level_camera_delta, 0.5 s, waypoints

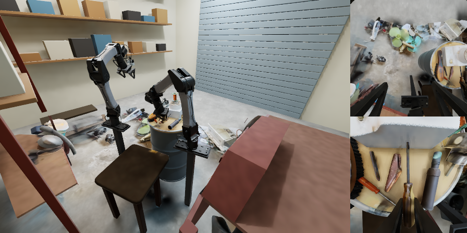R -78 533 917, 25 92 29, 92 -14 -36, 23. L -374 284 1174, 20 89 40, 91 -2 -41, 92. Camera 592, 0 49 87, 100 0 0

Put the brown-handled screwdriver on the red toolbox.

R505489492497500498477 L500500500
